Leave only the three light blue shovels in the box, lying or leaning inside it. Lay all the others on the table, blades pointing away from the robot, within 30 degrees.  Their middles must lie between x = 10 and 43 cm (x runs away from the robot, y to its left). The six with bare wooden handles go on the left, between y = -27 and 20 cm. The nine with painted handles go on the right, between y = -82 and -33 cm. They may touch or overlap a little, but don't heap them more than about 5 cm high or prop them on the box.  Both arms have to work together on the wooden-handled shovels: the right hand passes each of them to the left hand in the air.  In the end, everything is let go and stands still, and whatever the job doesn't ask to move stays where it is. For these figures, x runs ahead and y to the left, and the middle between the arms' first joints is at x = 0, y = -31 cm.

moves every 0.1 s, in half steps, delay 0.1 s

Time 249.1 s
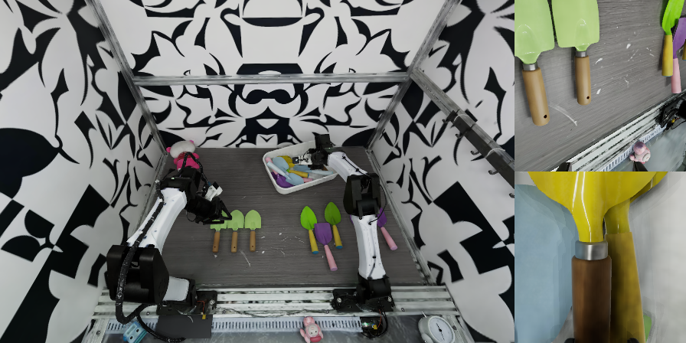C551 R565715439486581557492442581032 L472681339564577499577436501038

R498512510
R498512505
R499510503
R500508500
R499508498
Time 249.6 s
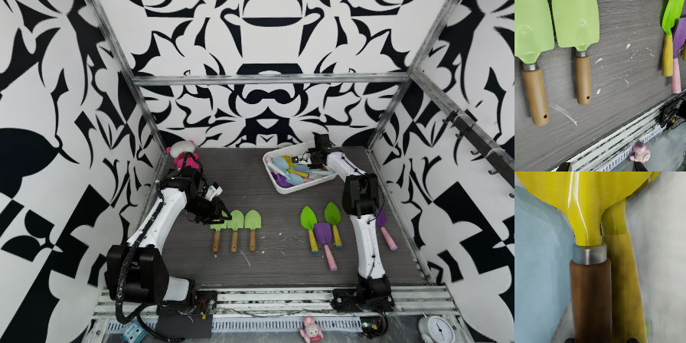C551 R565715441486580558492441580032 L472681339564577499577436501038

R499508498
R499508498
R498508496
R498508496
R500508496
R500508496
R500508496
R498508496
R500508496
R500508496
R500508496
R500508496
R500508496
R500508496
R500508496
R500506496
R500506496
R500508496
R500508496
R500508496
R498508496
R499514498
R499518498
R498520501
R498514501
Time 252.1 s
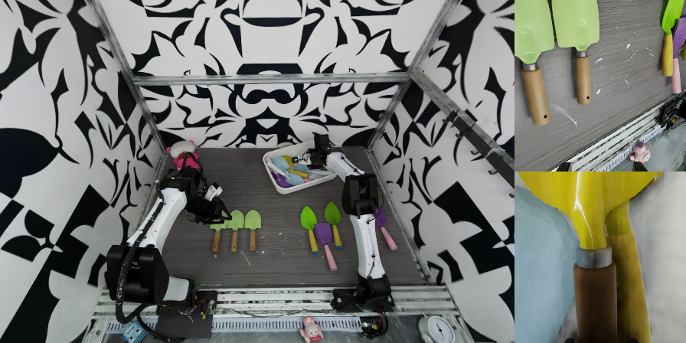C551 R565717441486581557492441581032 L472681339564577499577436501038

R498508501
hold
R497496503
R497496503
R497496503
R499496503
R497496503
R497496503
R497496503
R497496503
R497496503
R497496503
R497496503
R499496503
R497496503
R499496503
R499496503
R497496503
R499496503
R499496503
R499496503
R497496503
R499496503
R499496503
R499496503501500502468
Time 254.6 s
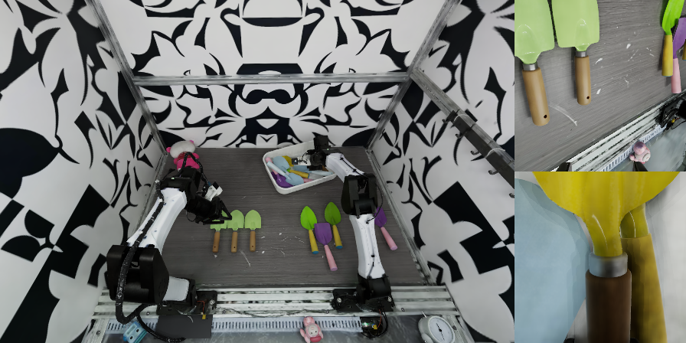C551 R565719441486581557492442581032 L472681339564577499577436501038

R499496503501500502468
R499496503501500502479
R499496503501500502479
R499496503501500502479
R498496501
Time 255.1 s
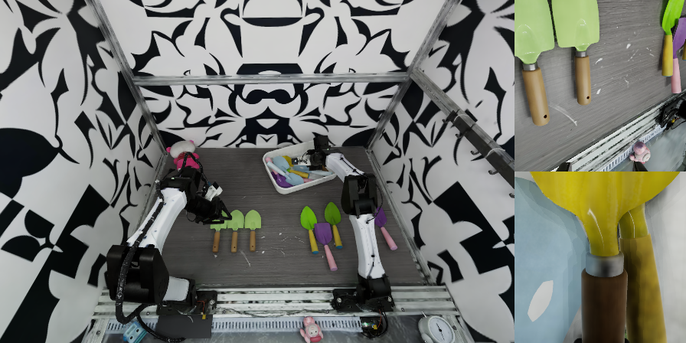C551 R565719441486581557492442581021 L472681339564577499577436501038

hold
R509476500
R521458502
R554430502
R583408505
R596382499
R590362491
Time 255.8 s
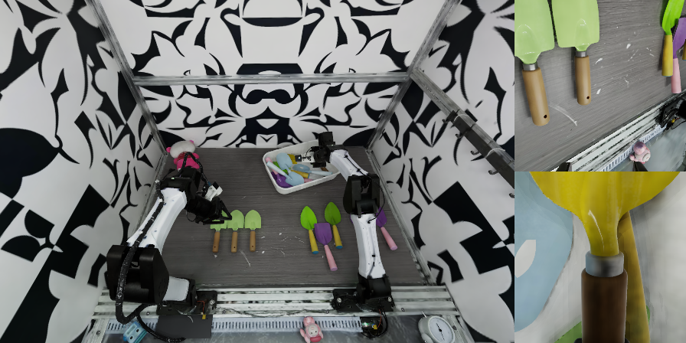C551 R575711443487581557493442581021 L472681339564577499577436501038

R554350463
R520348436501494502490
R490388434497490503490
R484410450500492504490
R485436472503492503490
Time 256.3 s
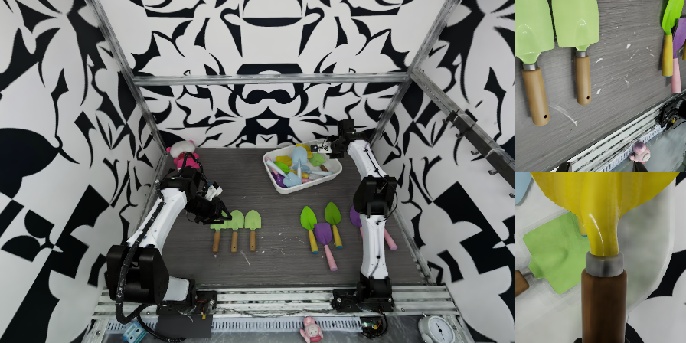C551 R584694438489582557494442582021 L472681339564577499577436501038

R488460479502494504490
R489464481501494502490
R489462481502494504490
R490462483502496504490
R489460485503496503490
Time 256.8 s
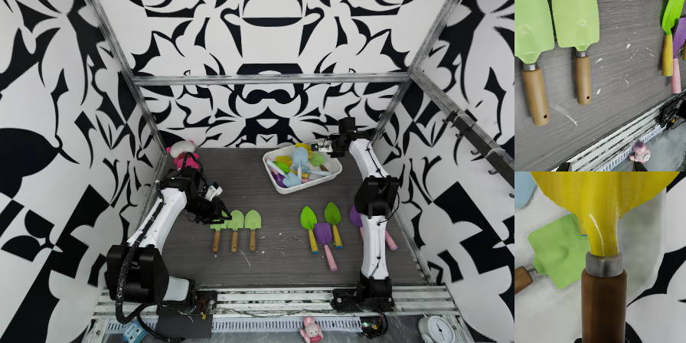C551 R584692437488582556493443582021 L472681339564577499577436501038

R489460485503496503490
R490460487503496503490
R490458487503496503490
R490460487503496503490
R490458487505496502490
R491458489505496502490
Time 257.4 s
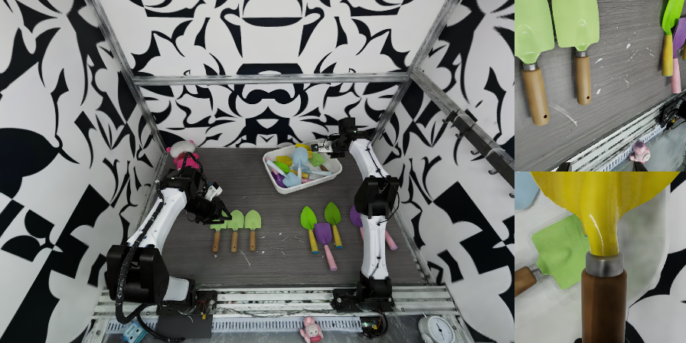C551 R584693437488582555493444582021 L472681339564577499577436501038

R491458489505496502490
R491458489505496502490
R491458489505496502490
R491456489505496502490
R491458489505496502490
R491460491505496502490
R494468492505496502490
R495476494
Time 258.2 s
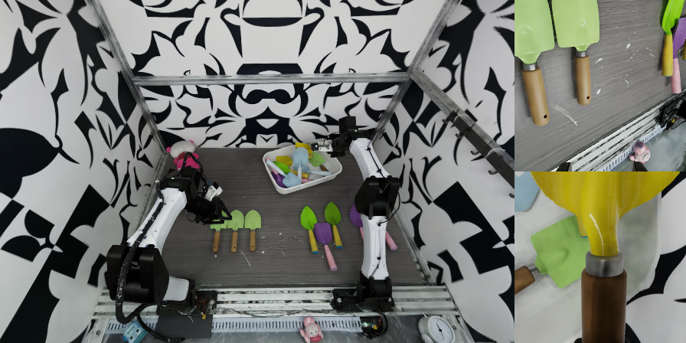C551 R583690436487582556493443582021 L472681339564577499577436501038

R497478493
R497476497
R497474497
R497474497
R497472497
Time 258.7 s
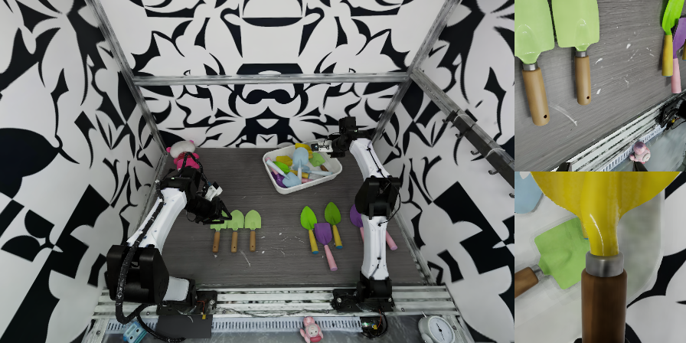C551 R583691436487582555493443582021 L472681339564577499577436501038

R495484513510498502490
R493494529516498502490
R491512552528498503490
R488528571534500502490
R491518559529500502490
R492506565536500502490
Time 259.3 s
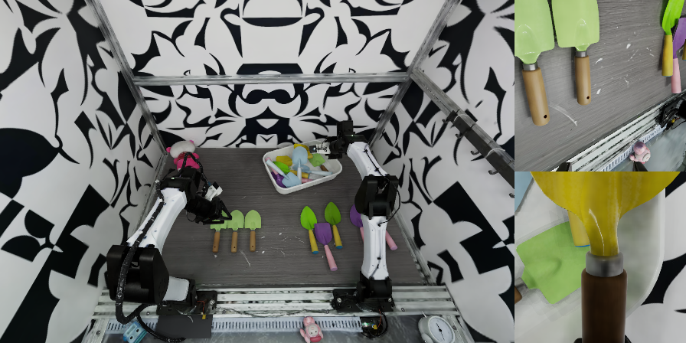C551 R582695441486577563492436577021 L472681339564577499577436501038

R494516566534500502490
R495532562532500503490
R496528554525500502490
R496526550519500503490
R496522545514500502490
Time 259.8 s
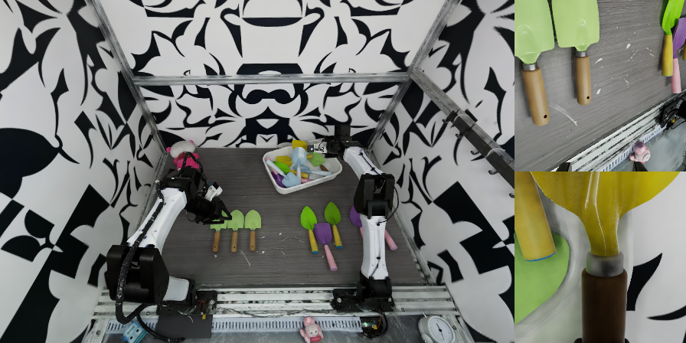C551 R581698450486566573492425566021 L472681339564577499577436501038

R497514543512500503490
R498504540514502502490
R499498538514502502490
R498500536512502501490
R499502538512502501490
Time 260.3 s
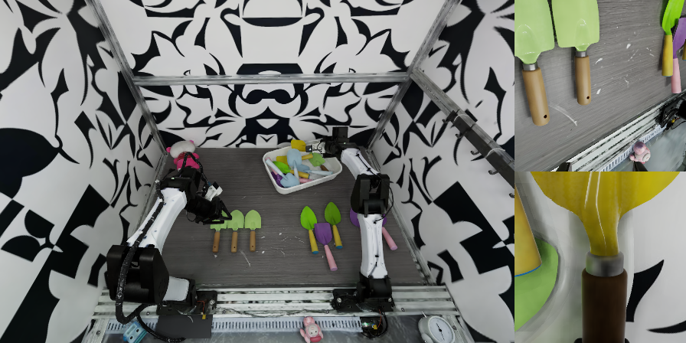C551 R581700454485564576492423563021 L472681339564577499577436501038

R499506533510502502490
R501510522505502502490
R500512515
R501510513
R501510513
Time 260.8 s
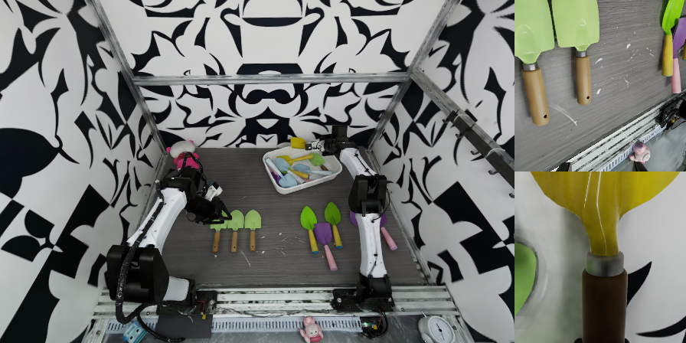C551 R580699457485561578492421561021 L472681339564577499577436501038

R500512511
R502516510
R501518508
R501518508
R501518508
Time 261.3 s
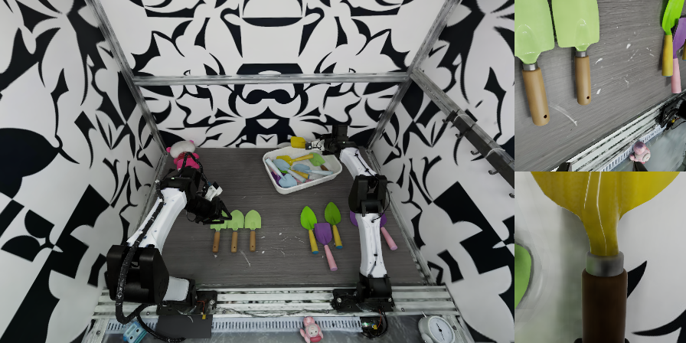C551 R580699457485561578492421560021 L472681339564577499577436501038

R501518508
R501518508
R501514508
R501506508
R501494508
R501488506
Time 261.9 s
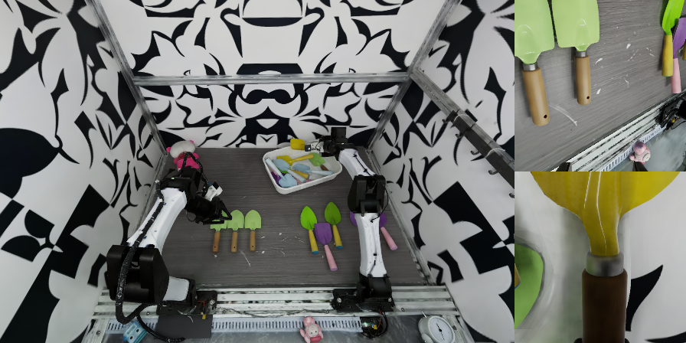C551 R580702458485562577493422562021 L472681339564577499577436501038

R501490506
R501490506
R501490506
R501490506
R501492506
R501492506
R501492506
R502494504
R502496504
R502496504
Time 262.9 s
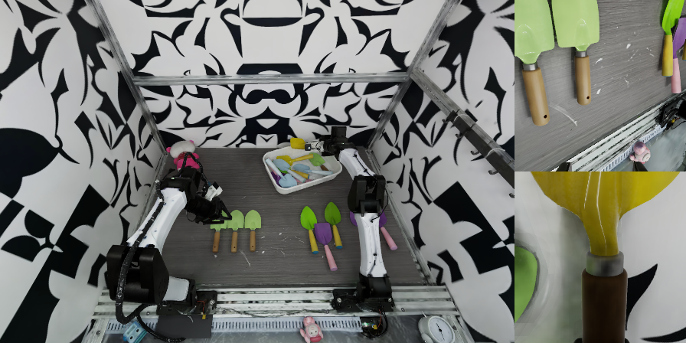C551 R580701458485561577493421561021 L472681339564577499577436501038

R502496504
R501496502
R494490492502500505490 L500500500500500500522
R487486480500500511490 L500500500500500500522
R465468441495502528490 L500500500500500500512
R444444404490502546490
R424428378481502565490 L508484499505494498500
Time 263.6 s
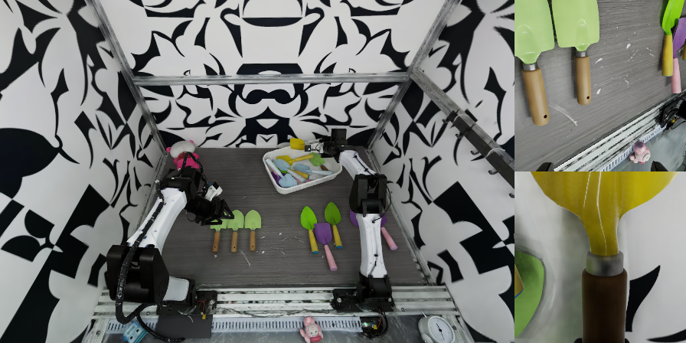C551 R579703454482562576499422563021 L472681339564577499577436501060

R413396383488504576490 L516468497512490492500
R416376395490506581490 L533444496527478486500
R420380395487506584490 L550430493537470479500
R424400398478504584490 L562430496541464475500
R424420394471502583490 L566436510542460472500
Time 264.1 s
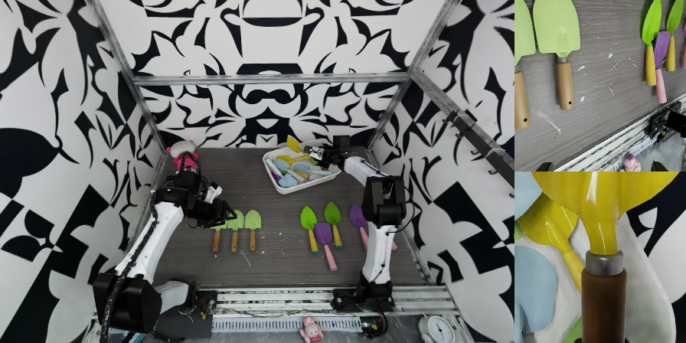C551 R564694430458561567532441574021 L477674335567573514574433499060

R425434391463500580490 L566452525537458475500
R424438389459498580490 L562460536533458476500
R426438388455496577490 L547464542529462481500
R427440390455496575490 L531466545524466485500
R428446388450494570490 L513470544518472487500
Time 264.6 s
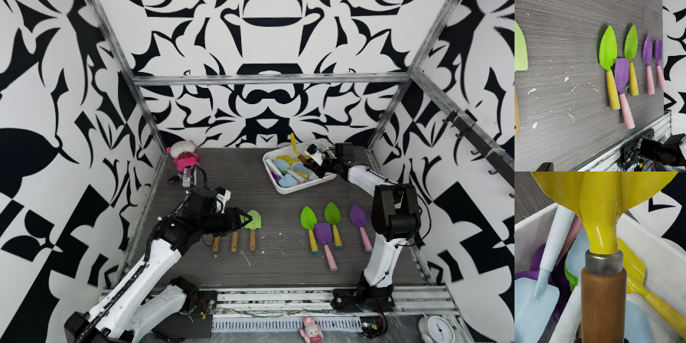C551 R552688411433552553553483583021 L490669332571561536566425496060

R430452387448492569490 L504476538516480491500
R431456384444488566490 L501482528512486492500
R433456383443488563490 L502484519511492495500
R432456381441484559490 L502484514509494496500
R432456381441482555490 L503486512509496496500
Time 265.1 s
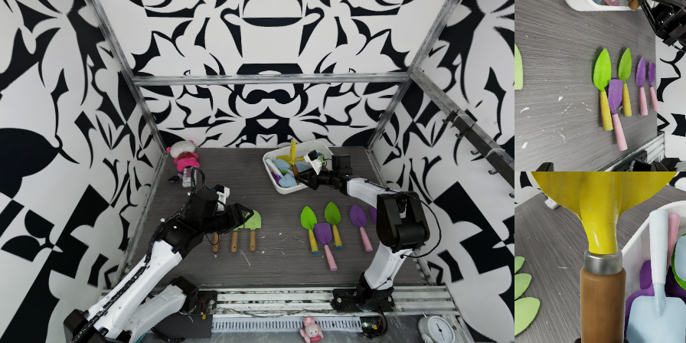C551 R538687390414538534548536580021 L490668336569557545564424499060

R431456380440480553490 L503486512509496496500
R432458377439480549490 L503484512509496496500
R431458371437476546490 L503484512509496496500
R431454369438476543490 L503484512509498496500
R431452371442476537490 L503484512509498496500
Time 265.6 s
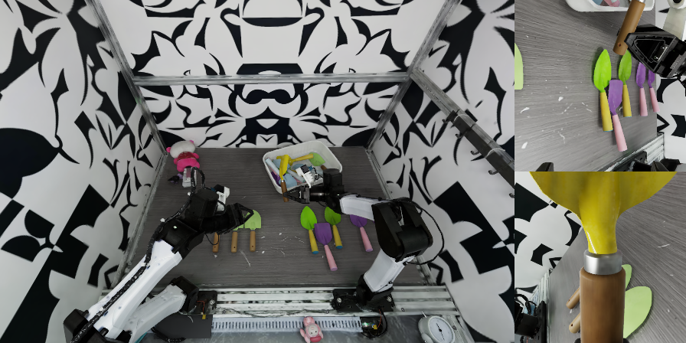C551 R524687367403522510523579556021 L490668336568558545564423500060

R434450372447476534490 L503484512509498496500
R438448381462480528490 L505484511509498496500
R443450387473486523490 L505484511509498496500
R461458417488494516490 L505486511509498496500
R476464447499502512490 L503486512509498496500
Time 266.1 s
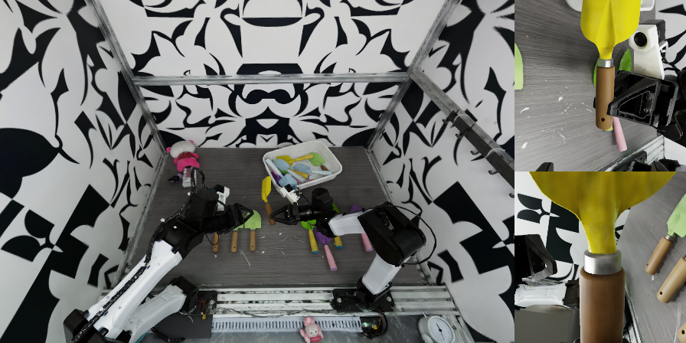C551 R509685341401507488504597525021 L490668336568558545564423500060

R494464481507510510490 L503484512509498496500
R504468498510512509490 L503484512509498496500
R507474501511510506490 L505484511509498496500
R506480499511508506490 L504484509509498496500
R507482497511506504490 L505484511509498496500
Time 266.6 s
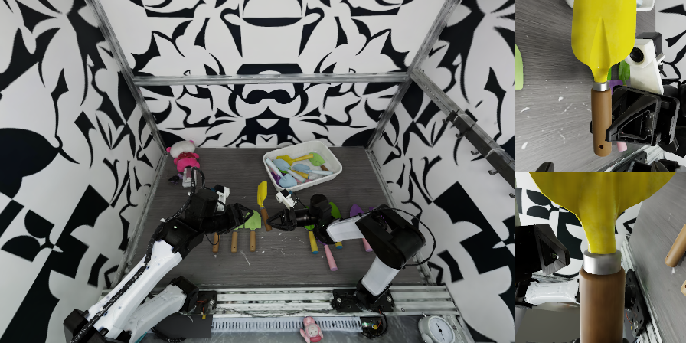C551 R506682337401504487501598522021 L490668336568558545564423500060

R507482497511506504490 L503484512509498496500
R507484497511506504490 L503486512509498496500
R506484495511506504490 L503484512509498496500
R506484495511506504490 L505484511509498496500
R506484495511504504490 L504484509509498496500
R508484494511504504490 L504486509509498496500
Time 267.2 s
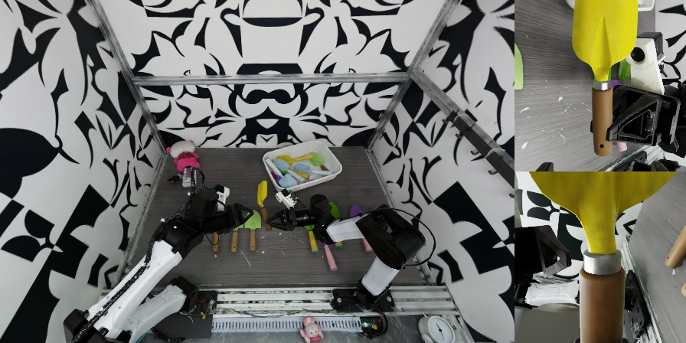C551 R506682337401504488501598522021 L490668336568558545564423500060

R509484496511504504490 L503484512509498496500
R507484497511506504490 L503486512509498496500
R507484497511506504490 L503486512509498496500
R507484497511506504490 L505484511509498496500
R507484497511506504490 L504484509509498496500
R507484497511506504490 L505484511509498496500
R509484496511504504490 L503486512509498496500
R509484496511504504490 L503486512509498496500
R507484497511506504490 L503484512509498496500
R507484497511506504490 L505484511509498496500
R507484497511506504490 L504486509509498496500
R507484497511506504490 L504486509509498496500
R507484497511506504490 L503484512509498496500
R509484496511504504490 L503486512509498496500
R509484496511504504490 L518496516509500496514
R507484497511504504490 L534506522507502497514
R507484497511506504490 L553524531505504498507
R507484497511506504490 L561532539504504498500
R507484497511506504490 L560528541507504497500
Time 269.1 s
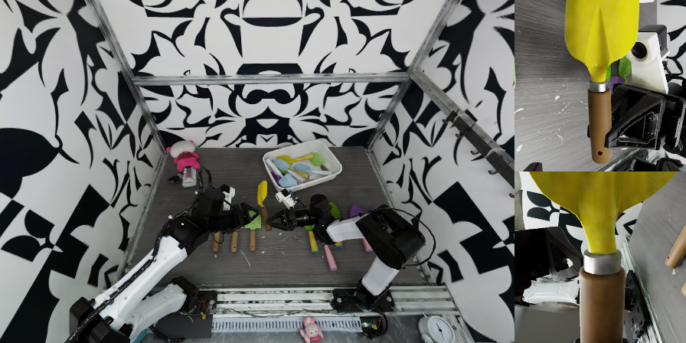C551 R506682337401504488501598522021 L495671337570559541565424499073

R507484497511506504490 L542508536510500493500
R507484497511506504490 L536500532512498492500
R507484497511504504490 L534496531512496492500
R505488498510504502490 L534502531511496495500
R505490498508504503490 L528504529511496495500
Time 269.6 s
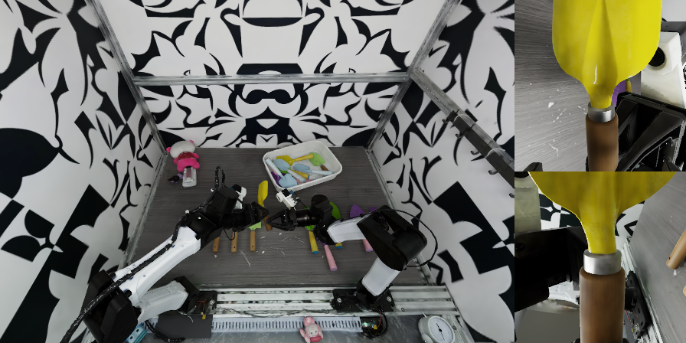C551 R506681336401504488501597523021 L503678341570560538565424498073

R505490498508504503490 L523500527511496495500
R505492498508504503490 L521496523510496493500
R505492498508504503490 L521498522508496494500
R505492498508504503490 L521500522508496494500
R504492498507502501490 L521502522509496496500
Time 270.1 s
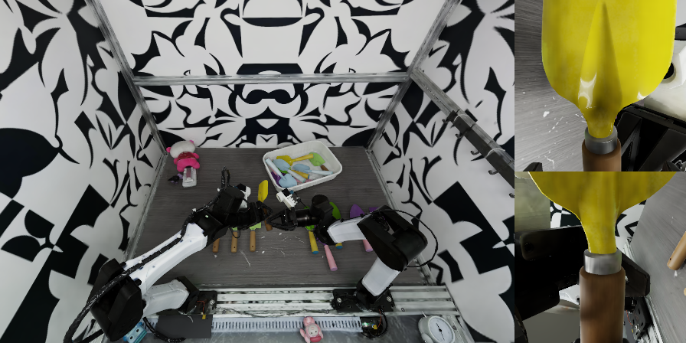C551 R506681336401503489500597524021 L507679343571559539565424497073

R504492498507502501490 L517500519509496496500
R504492498507502501490 L513496514509496496500
R504492500507504501490 L508492512507496497500
R504492500507504501490 L508492512507496497500
R504492500507504501490 L505494511507496497500
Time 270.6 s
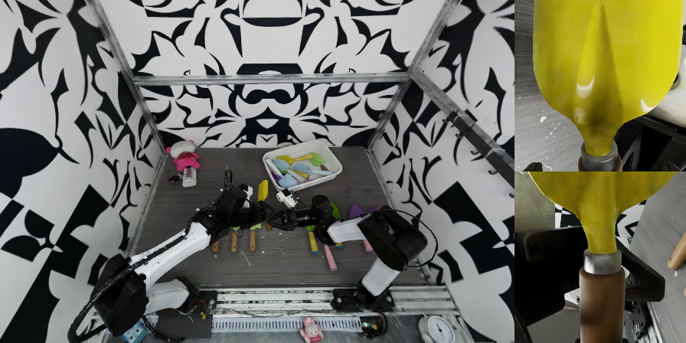C551 R506681336401503489500597524021 L508680344571559539565424497073

R504492498507502501490 L507492510507496497500
R504492498507502501490 L507492510507496497500
R504494498505502502490 L507492510506496495500
R504498498 L505492511506496495500
R504498498 L505492511507498497500
R504498498 L505494511507498497500
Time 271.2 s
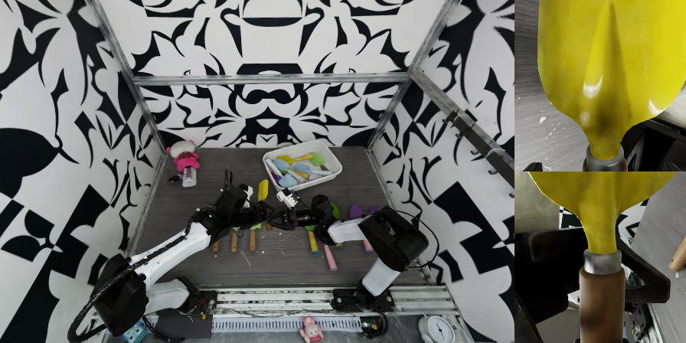C551 R506680336401503489500597525021 L508680344571559540565424497073

R504498498 L505494511507498497500
R504498498 L505494511507496497500
R504498498 L505494511507496497500
R502498499 L505494511507496497500
R503496501 L505494511507498497500
R501494502 L505494511507498497500
R501494502 L504494509505498498500
R501496502 L503496507
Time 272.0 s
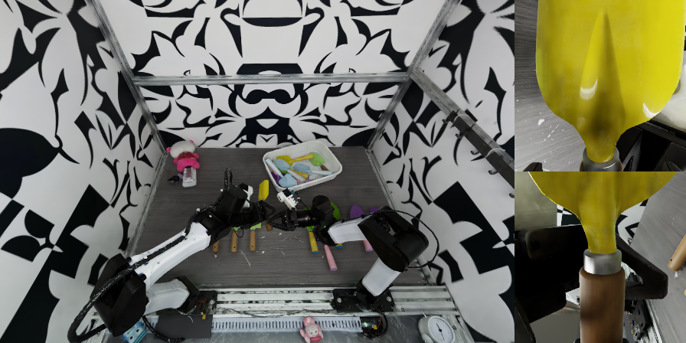C551 R506681336401503489500597525021 L508680345571558540564423497073

R501496502 L503498507
R501496502 L503498507
R501496502 L503498507
R501496502 L503498507
R500496500 L503498507
R502496499 L502498505
L502498504
hold
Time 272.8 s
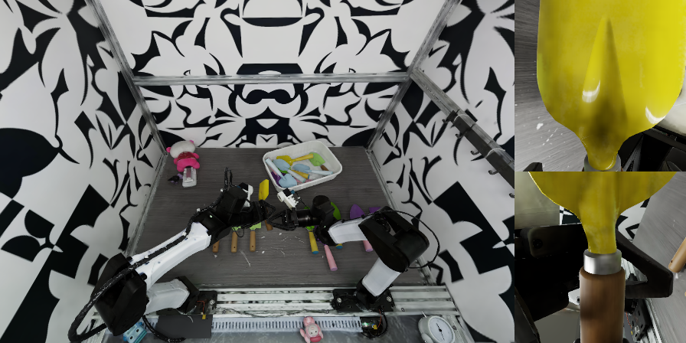C551 R507680336401503489500597526021 L508680345571557542564423496073

hold
hold
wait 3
L500502500500500500460
L498504501500500500460
L498504501500500500460
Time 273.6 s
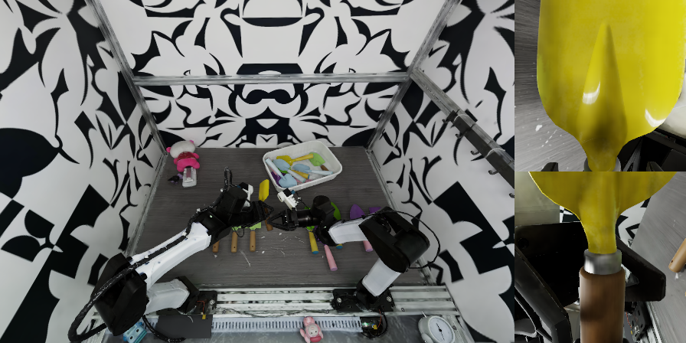C551 R507680336401502490500597526021 L509679346571556542564423495044

L498502501500500500466
L500500500500500500476
L497502499498500501480
L496502500498500501480
L496502502498500501480
L498502501
L497502499
hold
L498502501
L497502499
hold
L496502502
L496502502
L497502499
hold
hold
L496502502
L496502502
L497502499
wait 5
R499500503500500500521
R499500503500500500521
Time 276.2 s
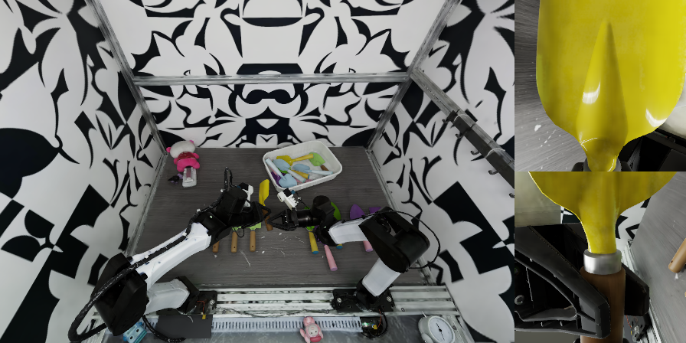C551 R507680336401503490500596526022 L509679346571556542563423496021

R499500503500500500518
hold
L502496504
L502494504
R520502506 L502494504
R542502510 L502494504
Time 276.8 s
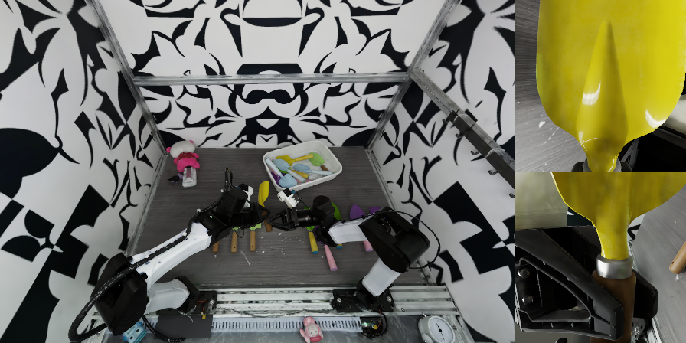C551 R507680336401502490499596527041 L508681345571558541564423497021

R573502531508502494500 L482484495
R590506541516502491500 L462476488
R581512545525502487500 L414482488500498515490
R562516545530500484500 L374490488498500529490
R544518548536498482500 L351508485491502552490
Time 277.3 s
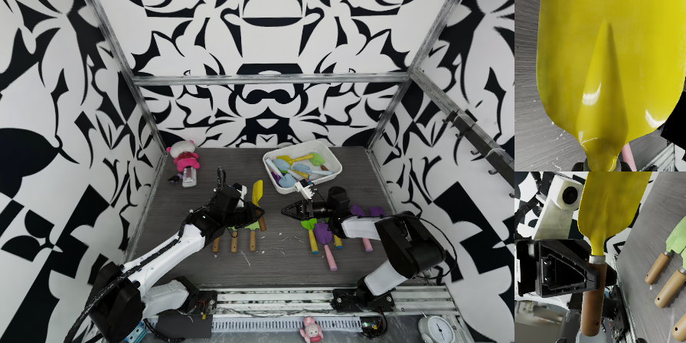C551 R523677348400506499505591541041 L497680345565562544569427500021

R536520552539498480500 L348516483484506566490
R537524563546500475500 L353518474479510575490
R538528571552502470500 L350528468475512581490
R541536576556502464500 L345540462468512586490
R543550577556502460500 L342540459467512587490
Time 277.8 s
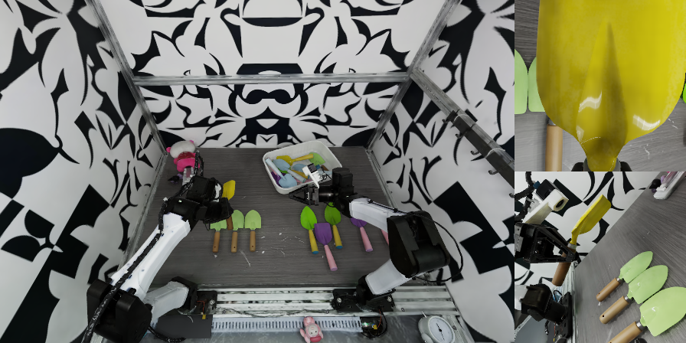C551 R529674363402516507516571569041 L471682346537585537591458506021

R546556574556500458500 L338548461467510587490
R549556570557498455500 L333556465467510587490
R551552569558496452500 L364576471470508575490
R551548569559494450500 L397596476473508562490
R553548570558490448500 L436600480481506541490
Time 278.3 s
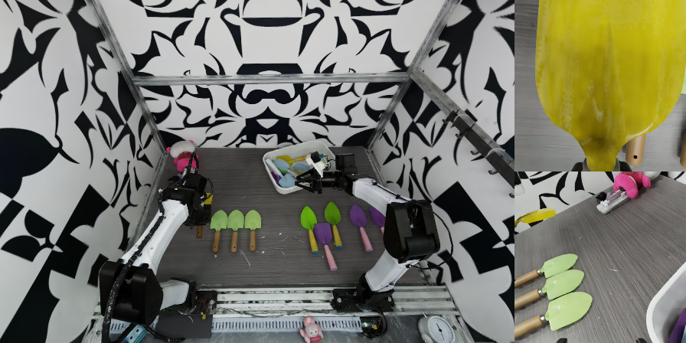C551 R539676383409535523532523592041 L443697340489598515599511504021

R555548570555488447500 L459584496494504525490
R558550571552486444500 L476558511506502513490
R557550569549486443500 L483546516510500507490
R558550571547482439500 L486536513507498506490
R560552572545482438500 L489532509504496505490
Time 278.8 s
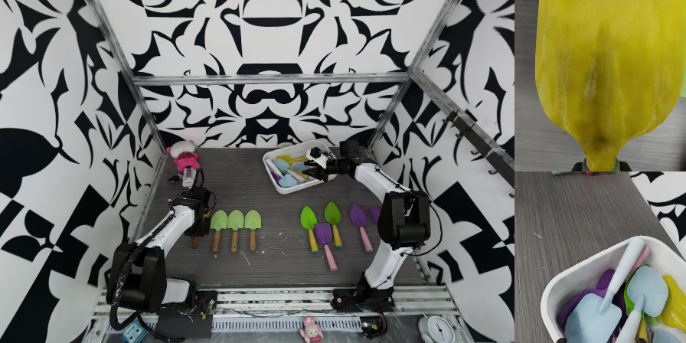C551 R548677398420549536527477593041 L439710339481597512598519500021

R566554575542478437500 L490518507
R572556577540478436500 L491508504
R577558584534476434500 L491502500
R581560589532474433500 L489502496
R574560579522476442500 L490502493
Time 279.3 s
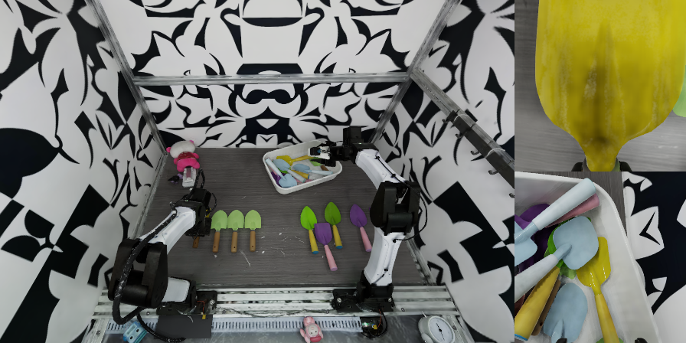C551 R560679418437561549501438578041 L439713340481597514598519501021

R568562564512480453500 L490502491
R550562533497486469500 L490502491
R532560512488492483500 L490502491
R514556492482494493500 L490502491
R503552483479496498500 L490502491
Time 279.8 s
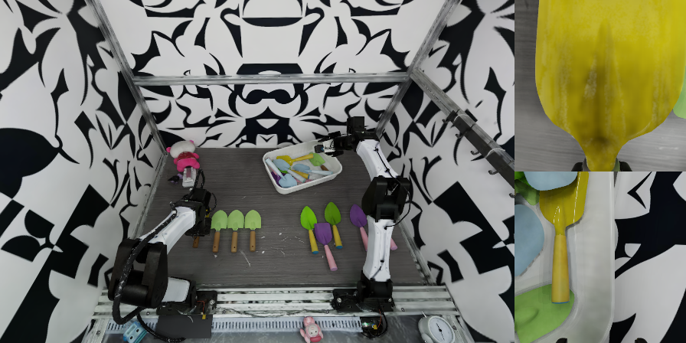C551 R571681432449566554478428566041 L438713341480597514598520501021

R500548485480498500500 L492502492
R500548485481500502500 L496502495
R501548487483500501500
R501548487483500501500
R501548487483500501500
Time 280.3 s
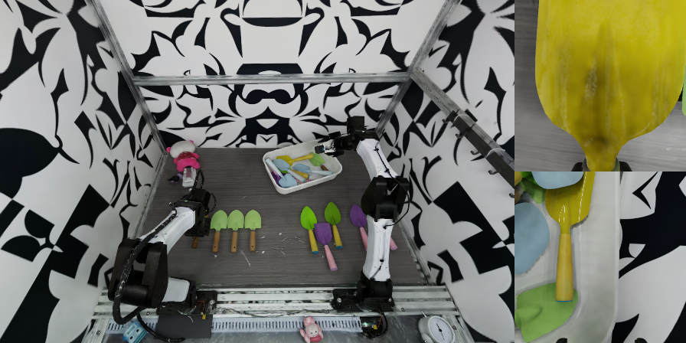C551 R571681432449567554476429567041 L437713340479597514598521502021

R501548487484500503500 L500500496
R499548487484500503500
R499548487484500503500
R499548487484500503500
R499548487484500503500
R499548487484500503500
R499546487484500503500
R500540489486500502500
R500526489488500503500
R499512492492500501500
